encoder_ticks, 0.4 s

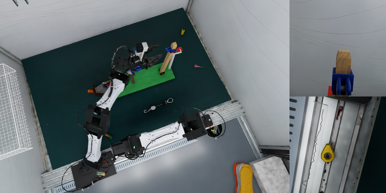R joints 87 108 83 -50 -2 -16, 14 105 77, -2 24 -97, 97 22 3, 43. L joints -41 132 103 45 49 -16, 383 -193 303, -2 -98 19, -100 3 6, 51. Camera 9 12 1093, 23 -8 -97, -34 -94 0
3036,3281,2990,1475,2021,1869,43,1582,3544,3219,2564,2605,1861,51

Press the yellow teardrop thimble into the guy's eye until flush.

3053,3328,3032,1460,2012,1901,43,1580,3528,3224,2580,2596,1861,52
